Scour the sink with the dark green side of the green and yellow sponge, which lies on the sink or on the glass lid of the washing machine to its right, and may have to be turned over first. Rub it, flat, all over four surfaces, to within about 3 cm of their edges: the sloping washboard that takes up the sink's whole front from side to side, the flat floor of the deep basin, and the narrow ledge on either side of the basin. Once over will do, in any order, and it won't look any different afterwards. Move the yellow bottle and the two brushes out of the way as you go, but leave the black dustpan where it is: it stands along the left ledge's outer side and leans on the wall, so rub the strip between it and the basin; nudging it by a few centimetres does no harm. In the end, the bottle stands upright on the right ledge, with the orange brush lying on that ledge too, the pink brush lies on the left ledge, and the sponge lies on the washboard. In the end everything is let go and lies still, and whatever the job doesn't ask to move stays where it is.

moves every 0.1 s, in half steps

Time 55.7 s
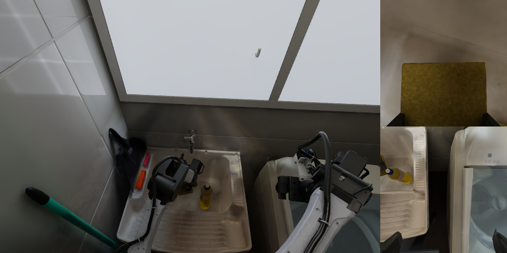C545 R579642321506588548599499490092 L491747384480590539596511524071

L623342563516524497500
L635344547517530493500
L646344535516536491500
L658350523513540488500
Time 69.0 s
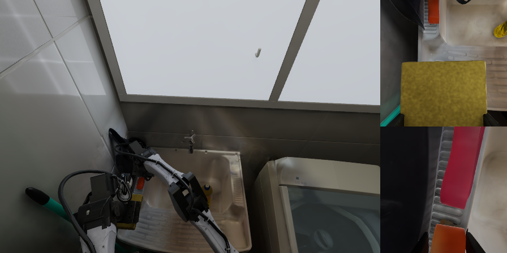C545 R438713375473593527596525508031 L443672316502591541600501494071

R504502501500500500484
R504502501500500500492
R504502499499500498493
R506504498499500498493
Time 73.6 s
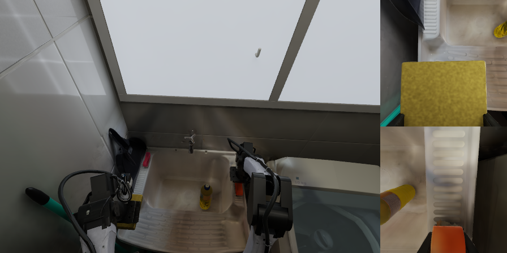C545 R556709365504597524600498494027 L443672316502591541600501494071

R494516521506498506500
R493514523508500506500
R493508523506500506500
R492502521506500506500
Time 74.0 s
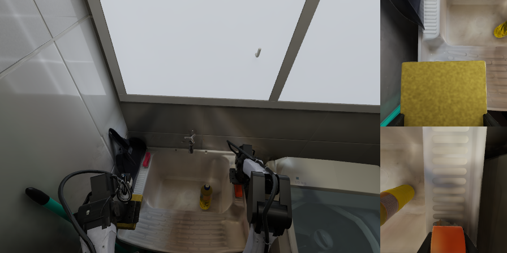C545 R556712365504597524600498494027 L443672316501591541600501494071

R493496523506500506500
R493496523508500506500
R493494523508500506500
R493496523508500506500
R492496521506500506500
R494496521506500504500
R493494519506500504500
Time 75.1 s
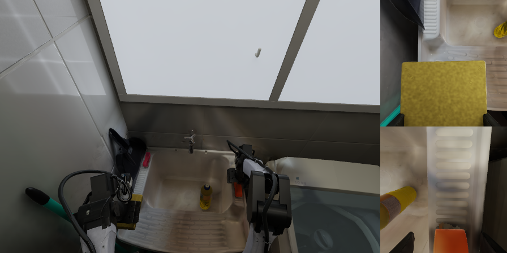C545 R555713366502597526600499494069 L443672316501591541600501494071

R505496496499500496513
R504470494499500496506
R504446492
R505412496
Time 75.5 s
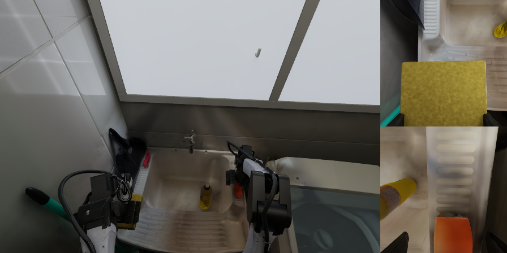C545 R555712362501598519600500494078 L443672316501591541600501494071

R506376513511502496500
R471390509532502494500
R436422497548500491500
R397486461552500492500
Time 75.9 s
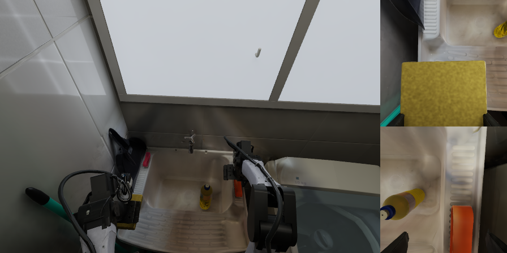C545 R547699365501592538600500497078 L443672316501591541600501494071

R382538435551504494500
R401574420547510495500
R423588417545514496500
R453588425541518495500
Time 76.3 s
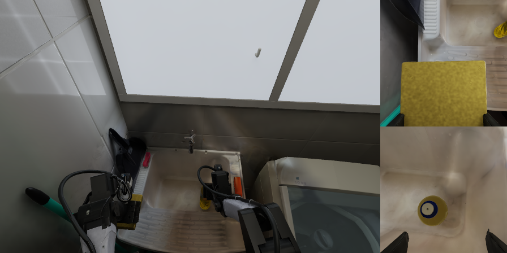C545 R525710356497573568600501503078 L443672316501591541600501494071

R470586432534518495500
R491594444523520495500
R499592458520520491500
R515576493510518491500
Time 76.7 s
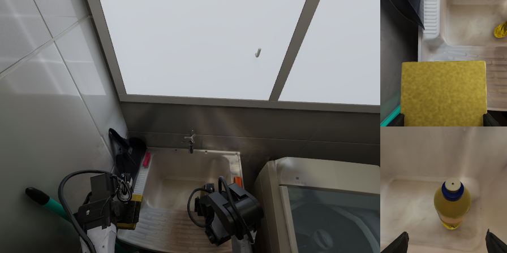C545 R518725349498560580600503501078 L443672316501591541600501494071

R526562521501516489500
R523524533504514494500
R515496533510510497500
R516490516505508496500
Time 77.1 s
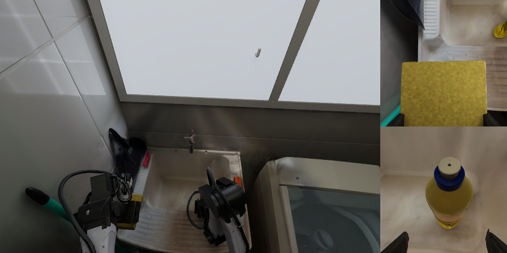C545 R519731351501560580600501498078 L443672316501591541600501494071

R514490512505508496500
R514490512505508496500
R512490513505508496500
R512492511503506497500
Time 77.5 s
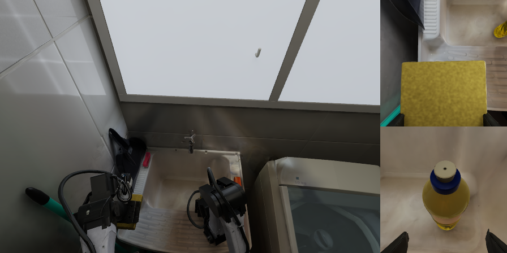C545 R520731352503559580600501496078 L443672316501591541600501494071

R509494508503504497500
R505496503
R501496502
R499496503
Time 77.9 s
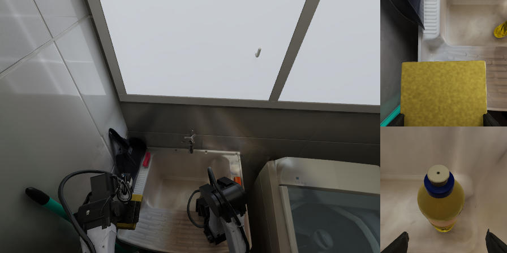C545 R521731352505559581600499494078 L443672316501591541600501494071

R499496503
R498496501
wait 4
R496510520500500500514
R494522540500500500514
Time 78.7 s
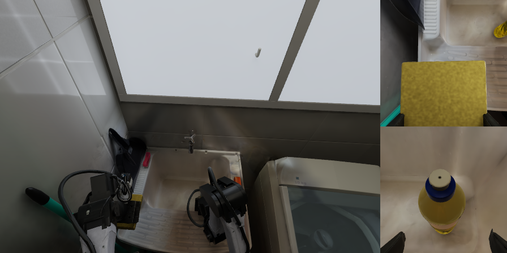C545 R520730355505557582600500494088 L443672316501591541600501494071

R497532549498500501507
R502548539494498500500
R503550530493496498500
R501548529493496498500
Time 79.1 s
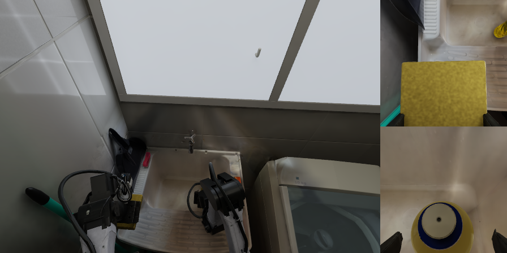C545 R521734363506557582600500493091 L443672316501591541600501494071

R498546528494496500500
R498546528494496500500
R500540513494496500500
R499532498494496500500
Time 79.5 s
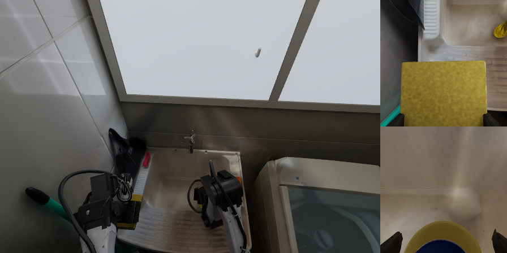C545 R521737369506556582600500493091 L443672316501591541600501494071

R499526490494496500500
R498524492494496500500
R499522492494498500500
R499522492494498500500
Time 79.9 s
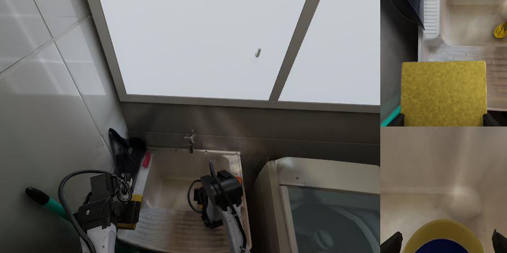C545 R521738368505557582600499494091 L443672316501591541600501494071

R499518492
R501512496
R499506498
hold
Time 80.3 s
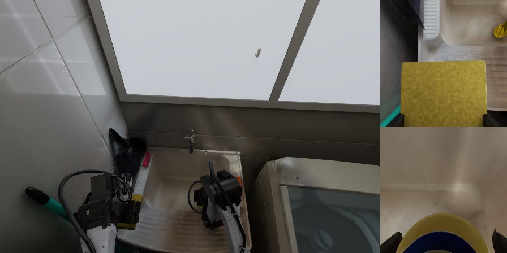C545 R521740368505559581600499495091 L443672316501591541600501494071

R499502498500500500460
R500502500500500500460
R500500500500500500481
R500500500500500500493
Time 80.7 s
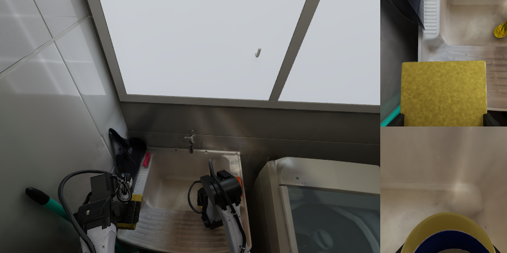C545 R521740368504559581600499495056 L443672316501591541600501494071

R500500500500500500494
R502500499500500500495
R502500499500500500495
R502500499500500500505
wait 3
R499474498
R499446498
R500406500
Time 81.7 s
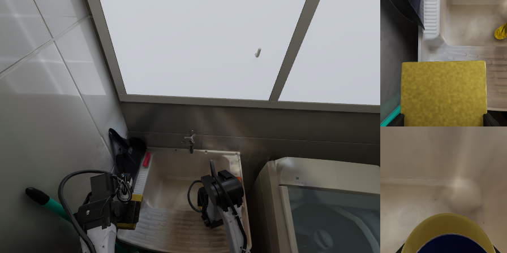C545 R521740365505564577600497496056 L443672316501591541600501494071

R501366510509502501500
R498320534519502507500
R499294549525502507500
R503288549525502507500
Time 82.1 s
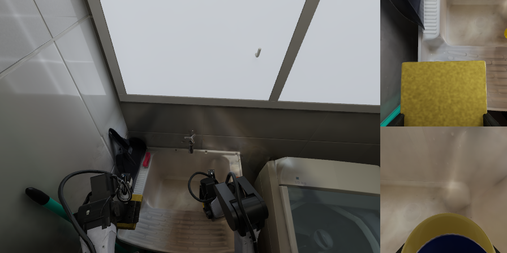C545 R523721364506567574600496495056 L443672316501591541600501494071

R504286553525500507500
R505278561525500507500
R506270565530498507500
R517274572530498507500
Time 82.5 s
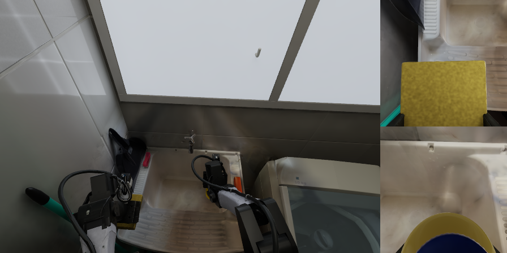C545 R526696369506568573600497494056 L443672316501591541600501494071

R526284574529498505500
R540296578527498504500
R548302577527496504500
R575336591526494502500
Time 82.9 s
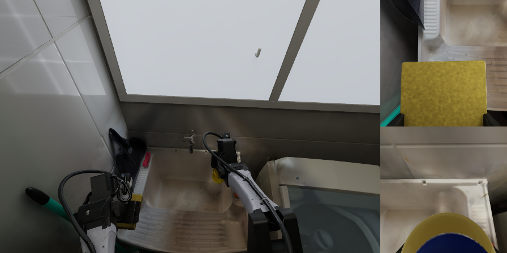C545 R536673379507566575600499492056 L443672316501591541600501494071

R597376606525494500500
R608428606516492499500
R602458595510490499500
R557480568512486498500
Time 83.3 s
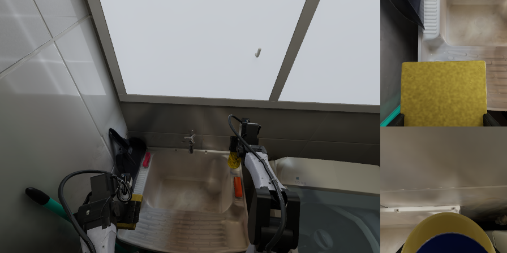C545 R557671394509566575599500488056 L443672316501591541600501494071

R517488545518486498500
R490492526518486498500
R479506513515488500500
R480510502509492501500
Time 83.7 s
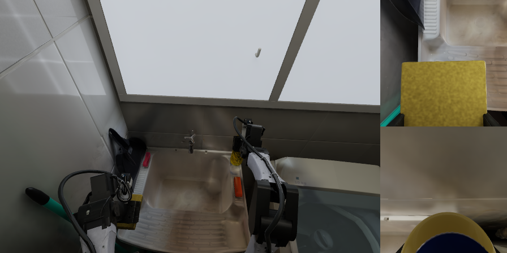C545 R559674399507561579600499492056 L443672316501591541600501494071

R482498502506494500500
R483492499504494501500
R485492499503494501500
R485492499
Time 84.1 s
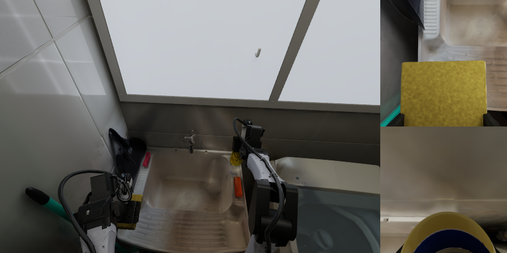C545 R559675399506560580600499493056 L443672316501591541600501494071

R483492499503496501500
R487492498
R487492498
R489492497
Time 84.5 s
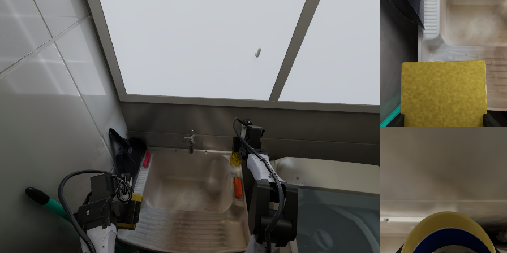C545 R559675399506560580600499493056 L443672316501591541600501494071

R489492497
R489492499
R491492499
R493492498
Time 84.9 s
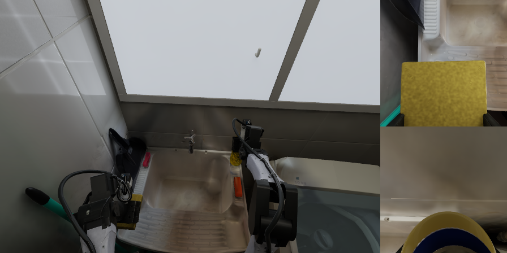C545 R558675399506560580600498494056 L443672316501591541600501494071

R496492499
R498492501
R509478508508502498500
R516474510509504495500
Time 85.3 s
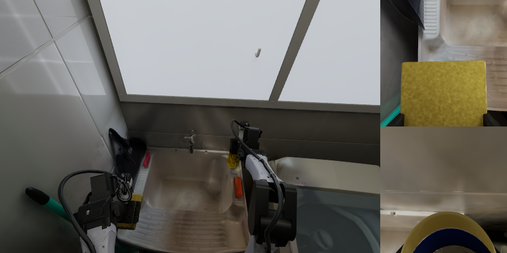C545 R556677398502562579600501496056 L443672316501591541600501494071

R515476508507504496500
R514480506505504496500
R512480505505502496500
R508480506505502496500
R508482506505502496500
R506482506
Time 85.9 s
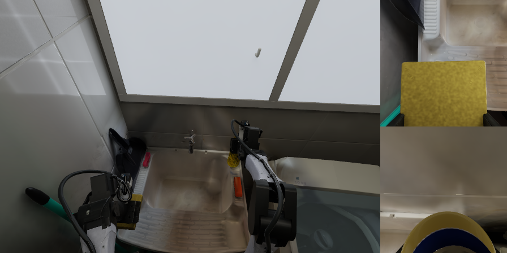C545 R556676398503561579600501495056 L443672316501591541600501494071

R506484504
R503486503
R503494503
R503502503
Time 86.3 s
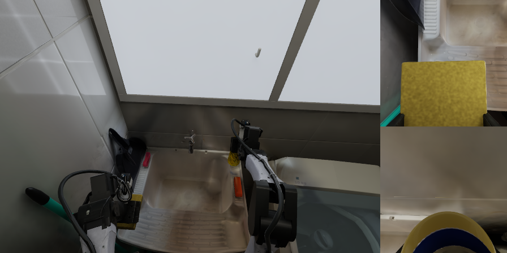C545 R556675399504559580600500495056 L443672316501591541600501494071

R503512501
R501522497
R501526496
R500538494494500500500
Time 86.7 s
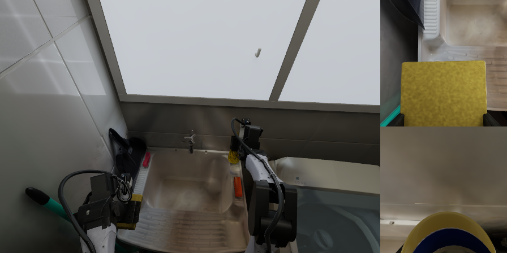C545 R557673400504557582600500495056 L443672316501591541600501494071

R499546492492500501500
R501554489492500501500
R500564485488498502500
R499568484486498502500
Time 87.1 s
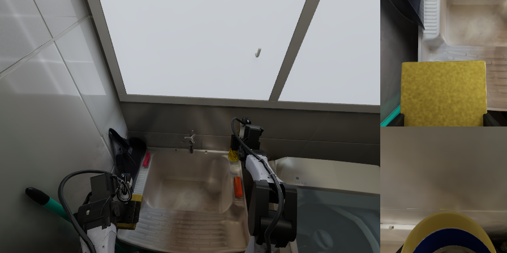C545 R557672401505554584600499495056 L443672316501591541600501494071

R498576482484500503500
R497578484484500503500
R496578482484500503500
R496576482484498503500
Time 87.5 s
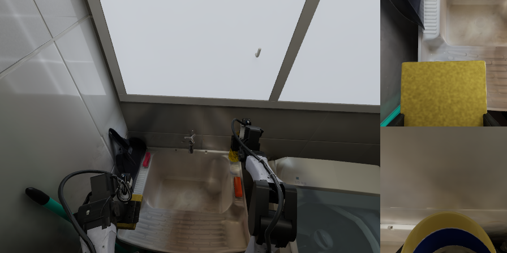C545 R557672401505553584600499494056 L443672316501591541600501494071

R495574483484498503500
R495572485482498504500
R497570484484500503500
R497570484484500501500
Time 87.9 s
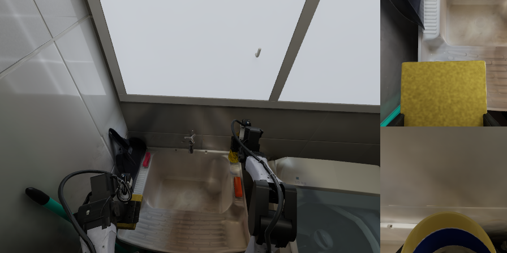C545 R557674400505554584600499495056 L443672316501591541600501494071

R498564486484500503500
R498548492488498502500
R498532494492498501500
R498530494492500501500
R498530494492500501500
R498530494492500501500
R498528494492500501500
R500500500500500500500
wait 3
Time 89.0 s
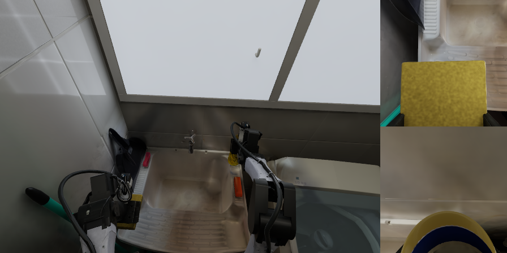C545 R557677400505556583600500495056 L443672316501591541600501494071

R500500500500500500530 L500520500
R500496500500500500530 L498540501
R500494500500500500516 L499580498
R500486500 L500606494
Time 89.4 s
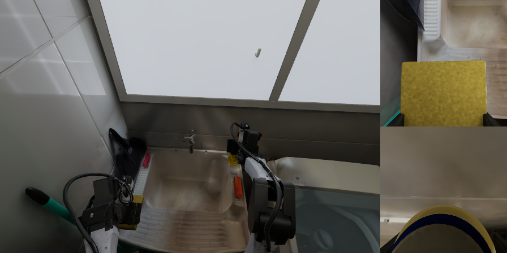C545 R557679400505557582600500495085 L443679318501590543600502494071

R498472482 L501620489495500497500
R498458461 L503622489495500497500
R497438438 L503602489495500497500
R496408428510500499500 L505582488495502497500
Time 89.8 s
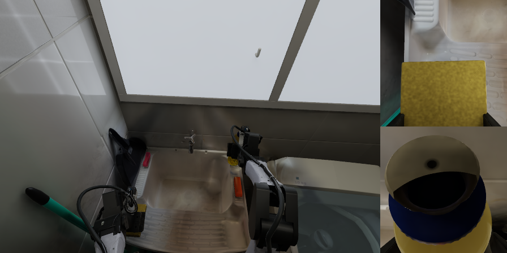C545 R557679392505561579600500494085 L443698317501591542600501495071

R470408432512500498500 L501546491
R444420436512498498500 L501524491
R400454450506498500500 L503510495
R366476461505498503500 L503508497
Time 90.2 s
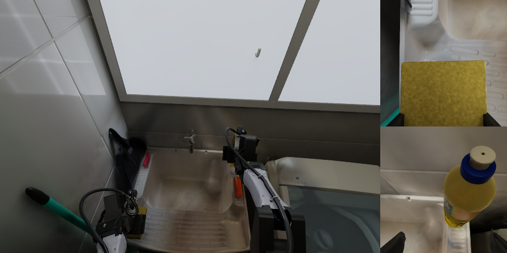C545 R545671383502560580600498499085 L442701317501591542600502495071

R353490467503500503500 L503508497
R358492470504506505500 L503508497
R364488474504510505500 L503506497
R365488478504512505500 L502504499
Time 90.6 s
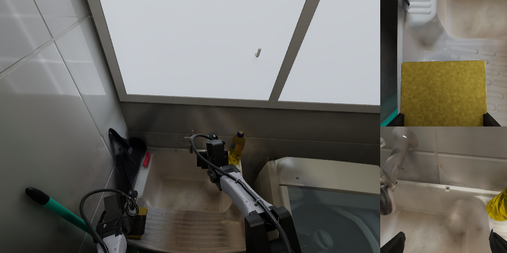C545 R517675377497563578600498506085 L443702316501591542600501494071

R367494490504514507500
R363488504507514508500
R361480519507514510500
R357478527508512512500
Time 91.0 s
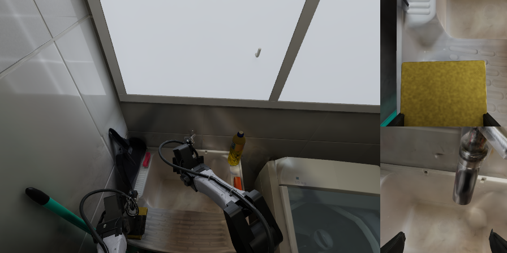C545 R492681376496566575600497507085 L443702316502591542600501494071

R359484539509510514500
R358490543509508514500
R358498550507506515500
R356500555507502517500
